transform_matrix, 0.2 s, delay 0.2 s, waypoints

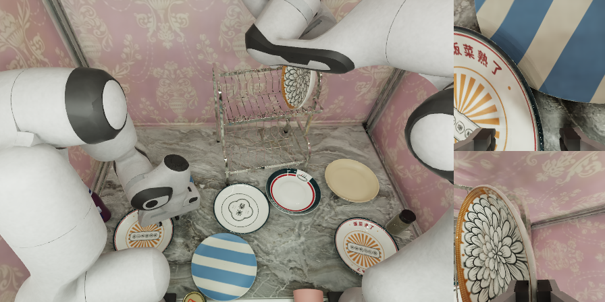R 584 -164 464, 20 -65 -73, 2 -75 67, 6. L 283 270 23, -13 23 -96, 48 -84 -26, 53. Camera -122 68 871, 64 0 -77, 0 -100 -1
right matrix: 0.980 0.015 0.199 0.584 0.144 -0.746 -0.650 -0.164 0.139 0.666 -0.733 0.464; gripper: 0.006
left matrix: 0.867 0.481 -0.132 0.283 0.499 -0.836 0.228 0.270 0.000 -0.263 -0.965 0.023; gripper: 0.053

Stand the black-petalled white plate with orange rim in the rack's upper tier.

right matrix: 0.980 0.014 0.198 0.585 0.141 -0.749 -0.647 -0.163 0.140 0.662 -0.736 0.463; gripper: 0.000
left matrix: 0.868 0.479 -0.134 0.284 0.497 -0.837 0.229 0.269 -0.003 -0.265 -0.964 0.020; gripper: 0.052
